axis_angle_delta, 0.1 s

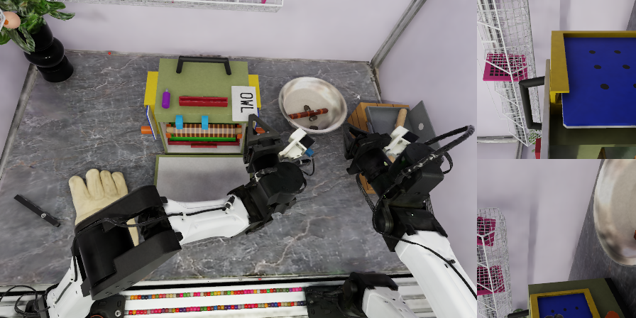R 345 -287 217, 95 20 -23, -21 -12 -97, 0. L 355 -73 205, 97 25 -1, -1 2 -100, 44. Camera 12 22 734, 44 -10 -89, -5 -99 9

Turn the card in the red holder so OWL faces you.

right position: 0.0 0.0 0.0
left position: -3.5 0.5 0.4; rotation: -0.96 -0.02 0.28 1.6; gripper: 3.2
